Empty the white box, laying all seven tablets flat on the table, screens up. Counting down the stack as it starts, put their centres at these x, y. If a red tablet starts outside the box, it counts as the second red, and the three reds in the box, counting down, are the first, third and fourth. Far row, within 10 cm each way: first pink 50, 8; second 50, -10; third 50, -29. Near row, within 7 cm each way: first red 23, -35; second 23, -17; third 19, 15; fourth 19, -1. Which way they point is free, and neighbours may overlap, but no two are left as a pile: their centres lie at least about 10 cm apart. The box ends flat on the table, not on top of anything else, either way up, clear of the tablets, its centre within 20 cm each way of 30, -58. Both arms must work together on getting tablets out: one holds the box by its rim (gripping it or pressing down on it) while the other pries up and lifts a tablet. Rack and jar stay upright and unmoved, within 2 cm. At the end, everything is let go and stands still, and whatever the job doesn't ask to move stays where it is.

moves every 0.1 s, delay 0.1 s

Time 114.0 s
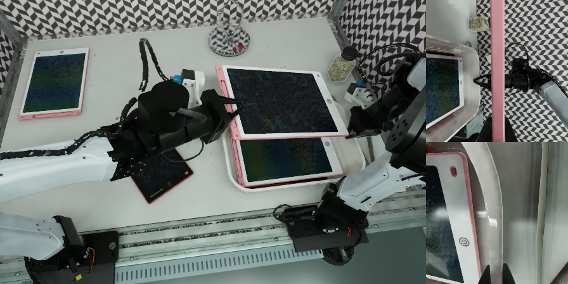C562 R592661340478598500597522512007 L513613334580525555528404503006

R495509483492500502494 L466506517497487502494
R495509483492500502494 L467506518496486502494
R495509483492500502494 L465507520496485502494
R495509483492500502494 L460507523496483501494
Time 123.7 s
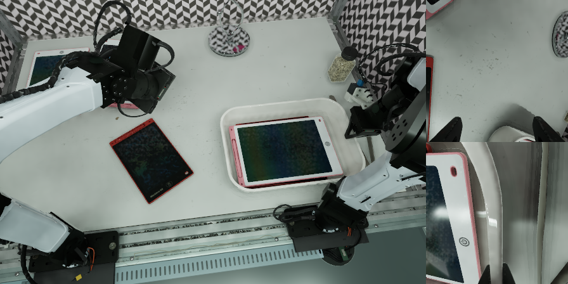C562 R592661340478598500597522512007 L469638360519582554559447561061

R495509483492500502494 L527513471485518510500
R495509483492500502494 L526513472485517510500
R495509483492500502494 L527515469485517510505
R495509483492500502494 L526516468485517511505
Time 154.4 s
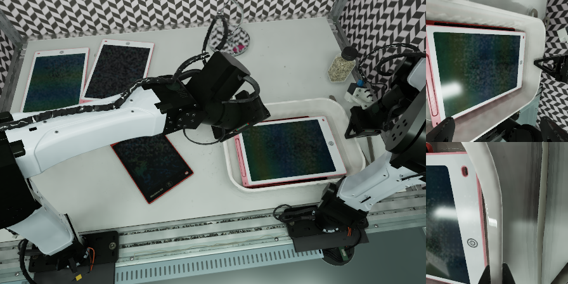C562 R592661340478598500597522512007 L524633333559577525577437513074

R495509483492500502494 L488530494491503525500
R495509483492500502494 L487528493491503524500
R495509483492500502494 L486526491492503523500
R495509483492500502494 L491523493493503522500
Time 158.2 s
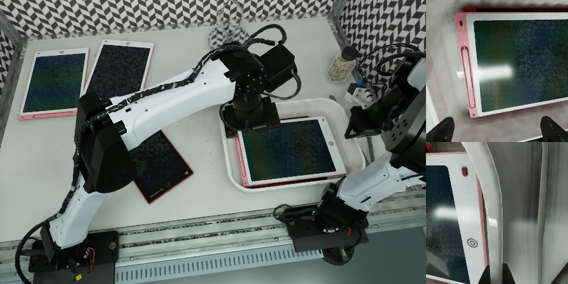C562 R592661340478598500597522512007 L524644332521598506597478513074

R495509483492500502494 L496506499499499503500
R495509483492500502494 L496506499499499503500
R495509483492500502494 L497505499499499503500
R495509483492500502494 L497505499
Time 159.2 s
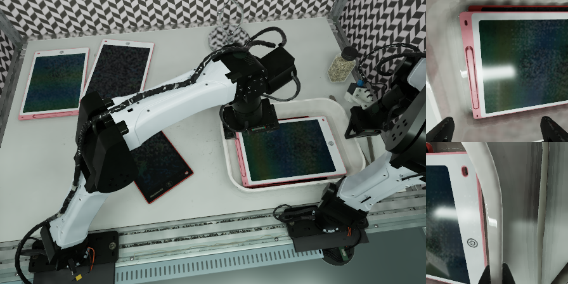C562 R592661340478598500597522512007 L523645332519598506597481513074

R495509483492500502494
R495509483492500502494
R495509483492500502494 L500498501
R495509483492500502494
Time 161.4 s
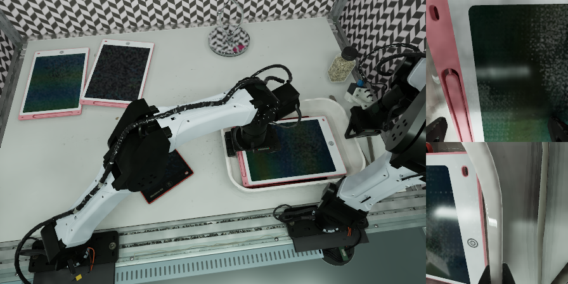C562 R592661340478598500597522512007 L526669330507600500599494512087

R495509483492500502494 L509511497499503495500
R495509483492500502494 L510511497499505494500
R495509483492500502494 L510510496499506494500
R495509483492500502494 L512511495500507493500
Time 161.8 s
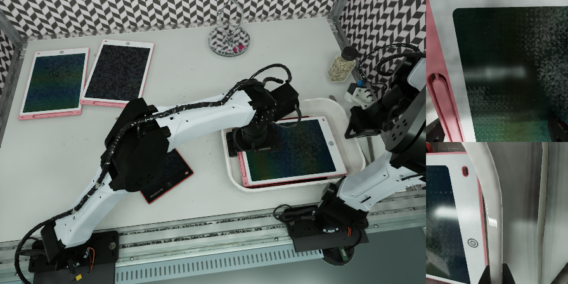C562 R592661340478598500597522512007 L527669331511599502599489511087

R495509483492500502494 L517508496501509492500
R495509483492500502494 L522506496501510491500
R495509483492500502494 L525505496501510490500
R495509483492500502494 L525505497501509490500
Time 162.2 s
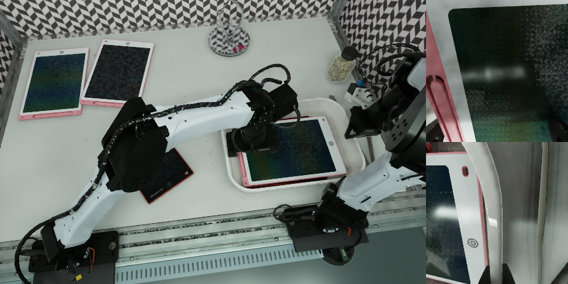C562 R592661340478598500597522512007 L527669331512599502599488509088

R495509483492500502494 L528503497502510489500
R495509483492500502494 L531502497502510487500
R495509483492500502494 L534501497503511486500
R495509483492500502494 L536500497503511485500
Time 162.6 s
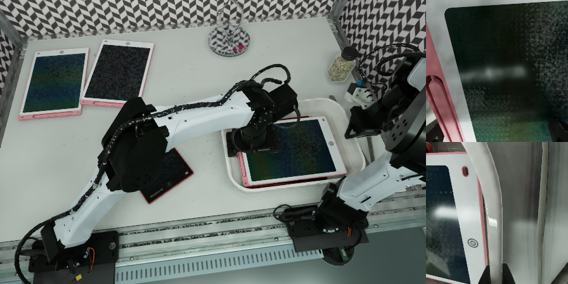C562 R592661340478598500597522512007 L527669331512599502599488507088

R495509483492500502494 L539499498504512484500
R495509483492500502494 L539499498503511484500
R495509483492500502494 L539499498503511484500
R495509483492500502494 L539499498504510484500
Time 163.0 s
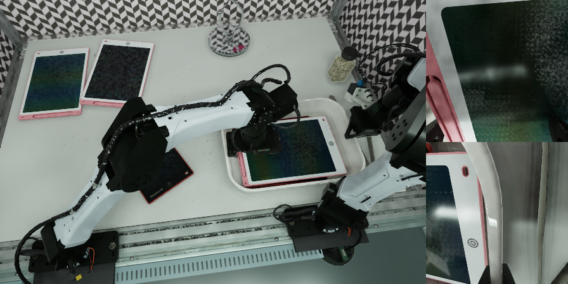C562 R592661340478598500597522512007 L527669331512599501599488506088

R495509483492500502494 L539499498504510484500
R495509483492500502494 L539499499503509484500
R495509483492500502494 L539499499503509484500
R495509483492500502494 L539499499503509484500
R495509483492500502494 L539499499503509484500
R495509483492500502494 L539499499503509484500
R495509483492500502494 L540491499505509483500
R495509483492500502494 L541482499507510482500
R495509483492500502494 L542475499509510481500
R495509483492500502494 L543467499511510481500
R495509483492500502494 L543459500513510480500
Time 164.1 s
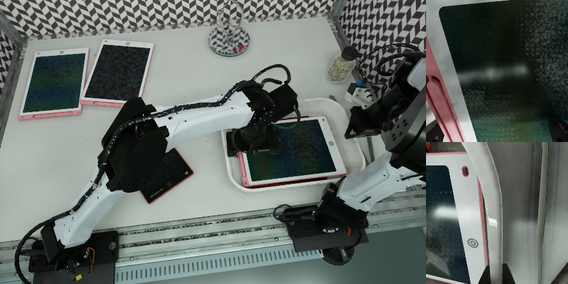C562 R592661340478598500597522512007 L527669330512599502599488505088

R495509483492500502494 L544451500514510479500
R495509483492500502494 L545444501515510477500
R495509483492500502494 L546439501514509476500
R495509483492500502494 L546442502512508475500
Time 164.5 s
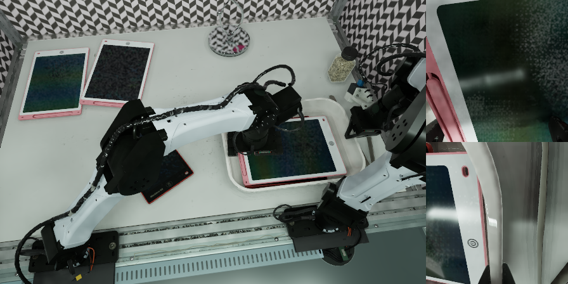C562 R592661340478598500597522512007 L527667330510599507599490500088

R495509483492500502494 L546446502516506476500
R495509483492500502494 L546449501520504476500
R495509483492500502494 L545452501524503477500
R495509483492500502494 L544453501526501477500
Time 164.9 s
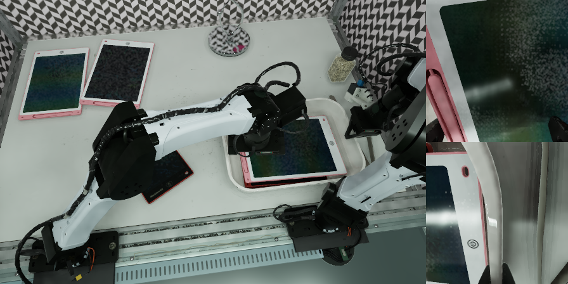C562 R592661340478598500597522512007 L528661330510597520599490496088

R495509483492500502494 L543454501525500477500
R495509483492500502494 L542456501525499477500
R495509483492500502494 L541457501524498478500
R495509483492500502494 L539457500524498478500
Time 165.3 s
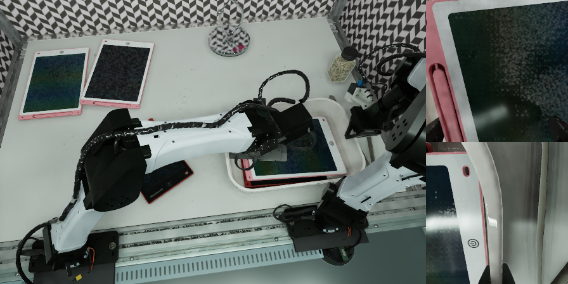C562 R592661340478598500597522512007 L528659329509591541600493494088

R495509483492500502494 L539455501517494473500
R495509483492500502494 L538453503510490468500
R495509483492500502494 L537450504505487464500
R495509483492500502494 L536450504502485462500
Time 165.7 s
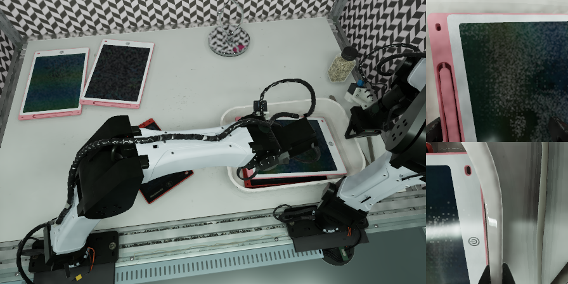C562 R592661340478598500597522512007 L529656330510585552599488501088

R495509483492499502494 L535451502501489463500
R495509483492500502494 L534453500501494464500
R495509483492500502494 L533454499501497466500
R495509483492500502494 L532455498501499467500
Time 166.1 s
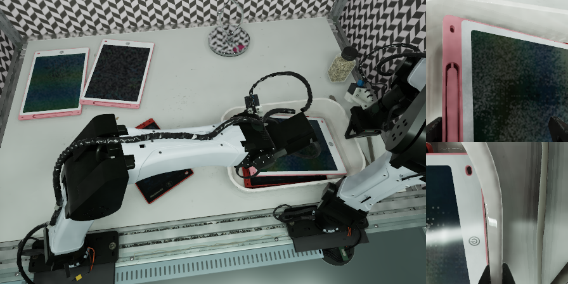C562 R592661340478598500597522512007 L530651332517581556595472512088

R495509483492500502494 L531455497500500468500
R495509483492500502494 L530456496500500468500
R495509483492500502494 L529456496500501468500
R495509483492500502494 L528457495499501469500
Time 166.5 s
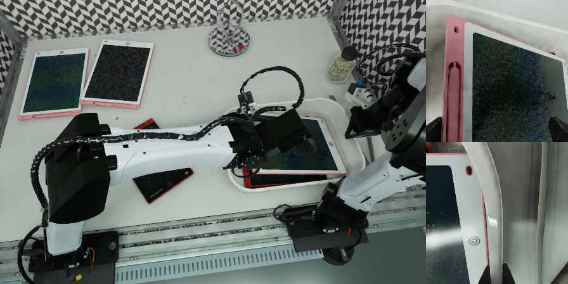C562 R592661340478598500597522512007 L530647332524578558591461514088

R495509483492500502494 L525459495499503468494
R495509483492500502494 L522461495498504467494
R495509483492500502494 L520463495498505466493
R495509483492500502494 L519462496498505466500
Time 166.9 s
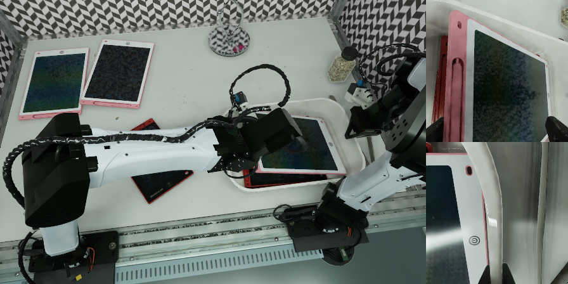C562 R592661340478598500597522512007 L530645331535574558584448516082

R495509483492500502494 L518461497499505466494
R495509483492500502494 L516461497500505467500
R495509483492500502494 L515461497500505467495
R495509483492500502494 L513461498501505468500
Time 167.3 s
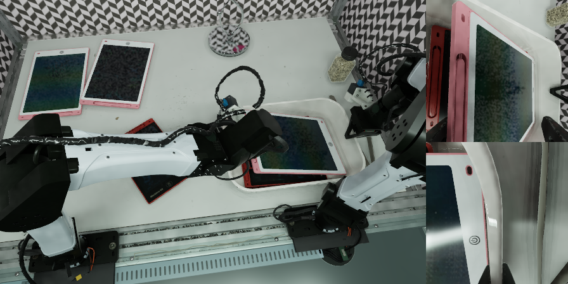C562 R592661340478598500597522512007 L529645330549567556572433517075

R495509483492500502494 L512462499501505468495
R495509483492500502494 L510461499501505469500
R495509483492500502494 L512460500502504473500
R495509483492500502494 L513459500503504478500
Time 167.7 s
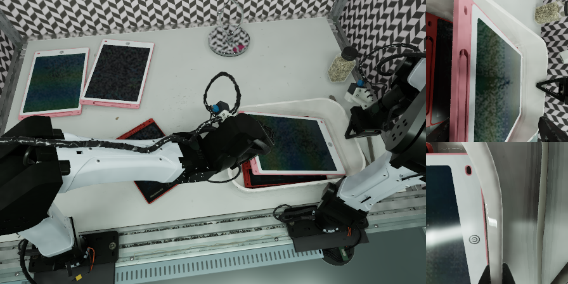C562 R592661340478598500597522512007 L528646329560560553561423517071

R495509483492500502494 L514459500503503481500
R495509483492500502494 L511462501503502484500
R495509483492500502494 L508465501503502486500
R495509483492500502494 L507467501503502487500
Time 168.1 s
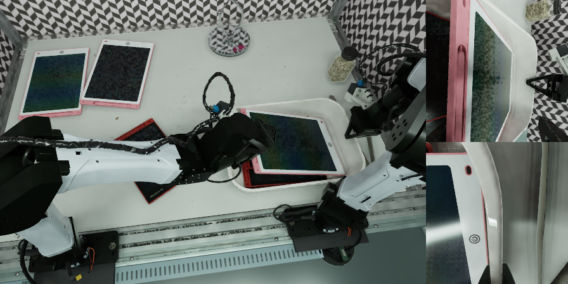C562 R592661340478598500597522512007 L530644329564556553557420516071

R495509483492500502494 L507467501503502487500
R495509483492500502494 L506467501503502488500
R495509483492500502494 L506468501503502488500
R495509483492500502494 L506468501503502488500
R495509483492500502494 L506468500503502488500
R495509483492500502494 L506468500503502488500
R495509483492500502494 L506468500503502488500
R495509483492500502494 L506468501503501488500
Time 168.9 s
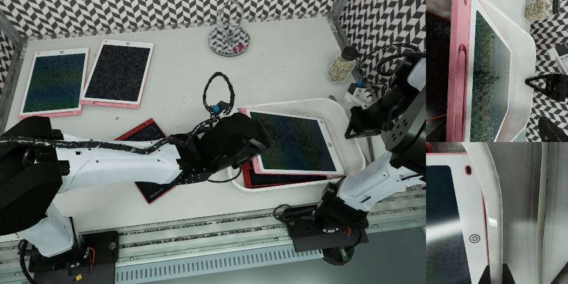C562 R592661340478598500597522512007 L530643329564556553557419516071

R495509483492500502494 L506468501503501488500
R495509483492500502494 L505471501503501489500
R495509483492500502494 L504477501503501491500
R495509483492500502494 L503480501503501492500
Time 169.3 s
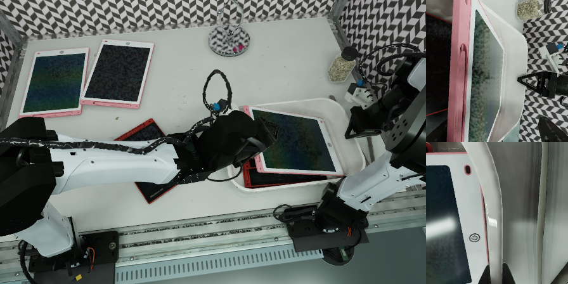C562 R592661340478598500597522512007 L531640329567553552553417515071

R495509483492500502494 L503481501502501493500
R495509483492500502494 L503481501502501493500
R495509483492500502494 L503481501502501493500
R495509483492500502494 L503480501503501493500
R495509483492500502494 L503480501503501493500
R495509483492500502494 L503480501503501493500
R495509483492500502494 L503480501502501493500
R495509483492500502494 L504490504502503491485
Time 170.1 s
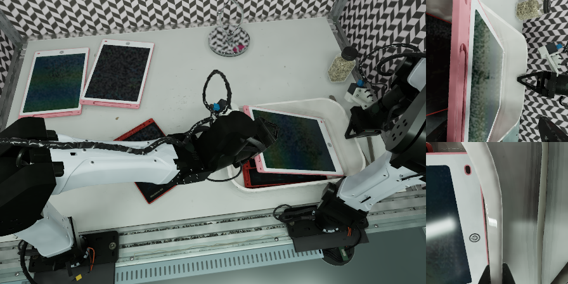C562 R592661340478598500597522512007 L532640329568552552553416515071

R495509483492500502494 L504503506501506490485
R495509483492500502494 L506515508501508489478
R495509483492500502494 L510521509501510489485
R495509483492500502495 L510517505503509490479
